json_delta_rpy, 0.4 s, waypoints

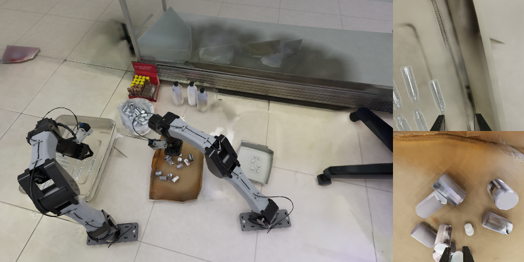R 318 39 59, -3 -4 -100, 98 -20 -2, 12. L 321 419 123, 21 -26 -94, -43 -89 15, 29. Camera -143 -40 989, 52 -2 -85, -8 -100 -2

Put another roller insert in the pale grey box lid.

{"right": {"position": {"x": -2.3, "y": -29.5, "z": 36.0}, "rotation": {"roll": 1.8, "pitch": -1.8, "yaw": 0.4}, "grip": 0.00}, "left": {"position": {"x": 2.2, "y": -37.1, "z": 39.7}, "rotation": {"roll": -4.3, "pitch": -9.7, "yaw": -6.7}}}
